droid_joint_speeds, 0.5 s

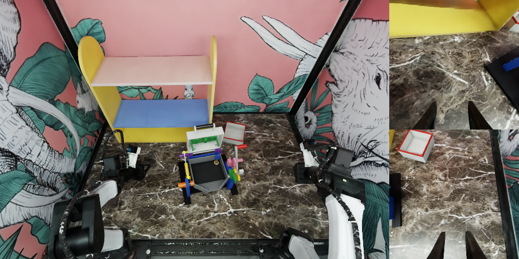R joints -23 50 55 -56 -15 -17, 238 -355 221, 64 -1 -77, 0 -100 1, 23. L joints 11 79 28 6 33 10, 336 269 78, 68 -44 -59, -35 -90 27, 37. Camera -112 36 878, 64 0 -77, -1 -100 0

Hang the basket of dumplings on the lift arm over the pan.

[0.00, 0.00, 0.00, 0.00, 0.00, 0.00, 0.75, 0.21, -0.44, -0.05, -0.61, -0.24, -0.33, 0.60]
